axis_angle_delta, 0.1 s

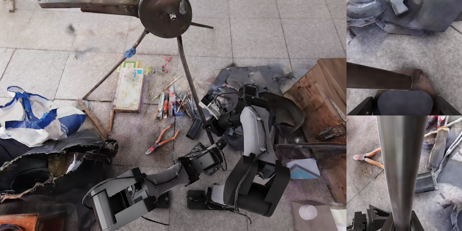R 275 -101 118, 10 57 -81, 73 -60 -33, 17. L 177 -129 22, 43 -47 -77, -74 -68 0, 78. Camera 19 24 823, 39 1 -92, 3 -100 0

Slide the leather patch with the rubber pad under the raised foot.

right position: 0.2 0.5 2.1; rotation: 0.83 -0.50 -0.24 4.1; gripper: 0.0
left position: 0.7 -0.8 -0.4; rotation: 0.30 0.28 -0.91 1.5; gripper: 6.5
